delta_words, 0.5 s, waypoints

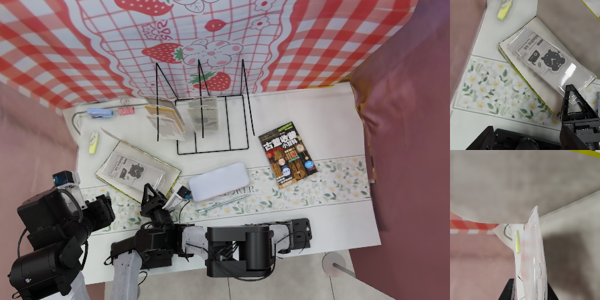R -238 827 62, -45 28 85, 30 94 -15, 23. L -323 662 9, -15 90 41, 94 0 35, 59. Camera 910, 0 98 22, 100 0 0

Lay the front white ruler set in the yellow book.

R left 3 down 35 near 31 tipnear 13 ccw 14 tipright 12 open 25 L right 0 tipaway 0 open 1
